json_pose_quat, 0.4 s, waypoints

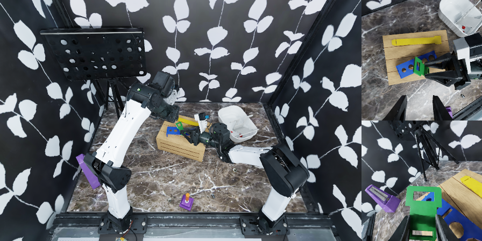R 366 43 191, 44 89 -12, 74 -43 -52, 36. L 351 96 314, 38 -32 -87, -43 -89 14, 34. Camera -120 63 871, 63 0 -78, 1 -100 1
{"right": {"position": [0.366, 0.043, 0.191], "rotation": [0.492, -0.718, -0.206, -0.448], "gripper": 0.036}, "left": {"position": [0.351, 0.096, 0.314], "rotation": [0.123, 0.946, -0.199, 0.225], "gripper": 0.034}}

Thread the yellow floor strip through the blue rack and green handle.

{"right": {"position": [0.368, 0.064, 0.244], "rotation": [0.610, -0.547, -0.293, -0.492], "gripper": 0.024}, "left": {"position": [0.352, 0.096, 0.315], "rotation": [0.123, 0.945, -0.199, 0.228]}}
